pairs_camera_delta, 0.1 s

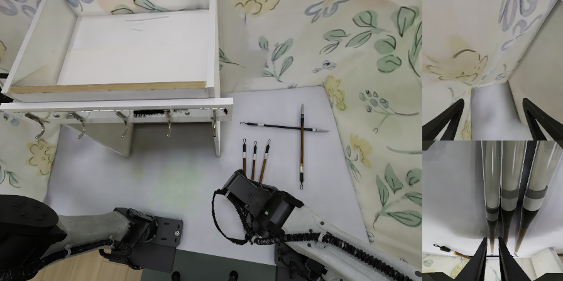R 141 148 574, 16 0 99, -96 -24 15, 19. L -442 -131 398, 16 -60 78, 99 11 -12, 94. Camera 614, -7 -33 -94

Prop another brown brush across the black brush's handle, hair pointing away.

R: position x=+2 y=+2 z=+3 rotation rx=-0.8 ry=+0.7 rz=+0.8 grip=+1 | L: position x=+0 y=+0 z=+0
